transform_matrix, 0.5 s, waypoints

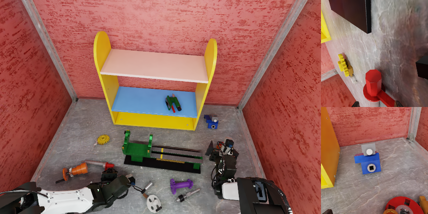R 371 -345 121, 96 -20 -22, -21 -98 -4, 93. L 232 195 46, 78 19 -59, -61 3 -79, 34. Camera -60 -33 882, 66 0 -75, 4 -100 3
right matrix: 0.202 -0.213 0.956 0.371 -0.088 -0.976 -0.199 -0.345 0.975 -0.044 -0.216 0.121; gripper: 0.093
left matrix: 0.135 -0.607 0.783 0.232 -0.981 0.029 0.191 0.195 -0.138 -0.794 -0.591 0.046; gripper: 0.034

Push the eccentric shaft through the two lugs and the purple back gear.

left matrix: 0.086 -0.547 0.832 0.251 -0.994 0.008 0.109 0.175 -0.066 -0.837 -0.543 0.056; gripper: 0.033
